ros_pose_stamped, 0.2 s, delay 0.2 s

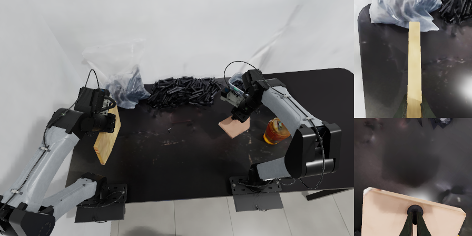R 263 -260 129, 17 18 -97, 69 -73 -1, 7. L 229 259 201, 50 -2 -87, -16 -98 -8, 14. Camera -166 12 858, 51 -3 -86, -6 -100 -1
right_pose: {position: {x: 0.2626, y: -0.2601, z: 0.1287}, orientation: {x: -0.923, y: -0.365, z: -0.114, w: 0.051}}
right_gripper: {position: 0.0069}
left_pose: {position: {x: 0.2289, y: 0.2591, z: 0.2005}, orientation: {x: -0.962, y: 0.088, z: -0.259, w: 0.016}}
left_gripper: {position: 0.0140}

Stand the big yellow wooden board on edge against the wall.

right_pose: {position: {x: 0.2626, y: -0.2601, z: 0.1285}, orientation: {x: -0.923, y: -0.365, z: -0.114, w: 0.050}}
right_gripper: {position: 0.0000}
left_pose: {position: {x: 0.2331, y: 0.3204, z: 0.1944}, orientation: {x: -0.955, y: 0.037, z: -0.293, w: 0.007}}
left_gripper: {position: 0.0000}
